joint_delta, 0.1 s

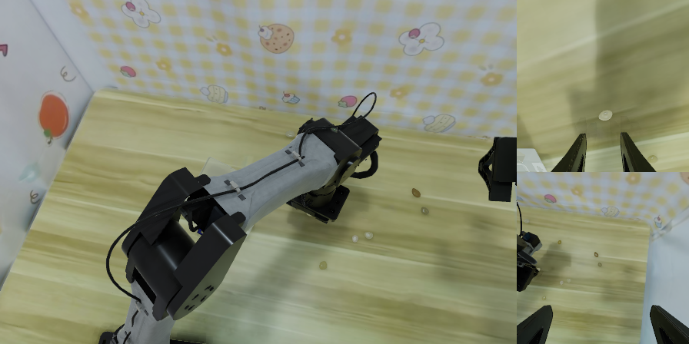R joints -12 77 98 -84 -6 -12, 275 -271 310, 48 0 -88, 2 -100 1, 92. L joints -42 121 93 -63 0 -19, 294 -34 39, -2 2 -100, -39 -92 -2, 34. Camera 61 10 723, 40 9 -91, 11 -99 -5

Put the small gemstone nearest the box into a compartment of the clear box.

L500505498507501499499
